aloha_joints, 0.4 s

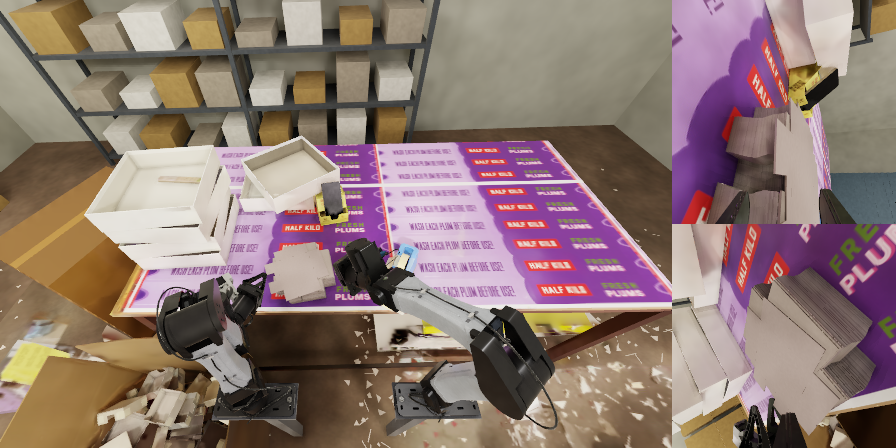R joints 38 78 47 -10 -2 90, 304 15 156, 58 49 -65, -51 -40 -76, 0. L joints 26 100 6 76 44 -64, 313 252 81, 92 -33 -22, 12 -29 95, 43. Camera -125 6 860, 65 2 -76, 0 -100 -2
[0.454, 1.737, 0.097, 1.325, 0.776, -1.115, 0.47, 0.665, 1.364, 0.825, -0.172, -0.034, 1.567, 0.00]

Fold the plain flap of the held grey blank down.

[0.281, 1.926, 0.254, 1.384, 0.575, -1.293, 0.46, 0.682, 1.325, 0.730, 0.046, -0.063, 1.610, 0.00]
